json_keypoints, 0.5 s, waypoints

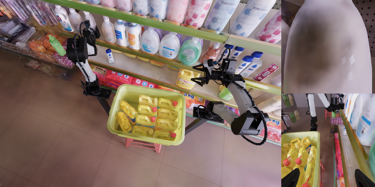R 149 -228 397, 6 97 -22, 100 -7 -3, 93. L 431 563 388, 94 33 9, 33 -94 2, 68. Camera -407 -17 1077, 45 10 -89, 22 -98 0
{"right": {"points": [141.4, -345.3, 423.4, 92.6, -224.3, 399.2, 205.4, -232.6, 395.3]}, "left": {"points": [318.0, 523.2, 376.6, 445.2, 521.4, 388.6, 416.2, 604.2, 387.2]}}

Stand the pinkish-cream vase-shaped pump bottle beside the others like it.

{"right": {"points": [141.2, -345.3, 423.5, 92.1, -224.3, 399.3, 205.4, -232.5, 395.4]}, "left": {"points": [315.1, 521.1, 370.9, 436.0, 536.7, 380.5, 420.8, 581.9, 380.0]}}
